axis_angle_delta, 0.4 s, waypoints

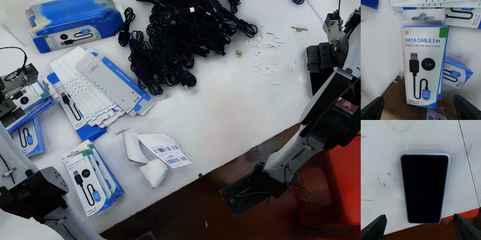R 186 -524 71, 1 2 -100, -43 -90 -2, 92. L 483 252 162, 14 2 -99, -98 -13 -14, 92. Camera 75 -6 1078, 17 -10 -98, -49 -87 0

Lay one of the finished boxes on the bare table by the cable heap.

right position: -0.3 -0.2 -0.5; rotation: 0.05 0.97 -0.25 0.8
left position: 0.4 -0.4 -0.3; rotation: 0.33 -0.04 -0.94 1.6
